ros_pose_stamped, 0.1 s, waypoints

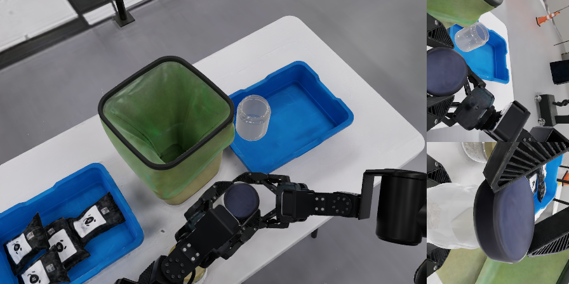R 404 5 111, 66 56 -50, 75 -55 38, 71. L 366 24 218, 28 -84 -47, -96 -19 -22, 69. Camera 168 220 953, 40 -26 -88, -55 -83 0
right_pose: {position: {x: 0.4042, y: 0.0052, z: 0.1111}, orientation: {x: -0.725, y: -0.472, z: -0.497, w: 0.065}}
right_gripper: {position: 0.0710}
left_pose: {position: {x: 0.3657, y: 0.0243, z: 0.2181}, orientation: {x: 0.627, y: -0.585, z: 0.452, w: 0.246}}
left_gripper: {position: 0.0685}

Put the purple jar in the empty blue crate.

right_pose: {position: {x: 0.4050, y: 0.0043, z: 0.1114}, orientation: {x: -0.725, y: -0.471, z: -0.499, w: 0.063}}
right_gripper: {position: 0.0308}
left_pose: {position: {x: 0.3664, y: 0.0260, z: 0.2169}, orientation: {x: 0.626, y: -0.585, z: 0.453, w: 0.246}}
left_gripper: {position: 0.0273}
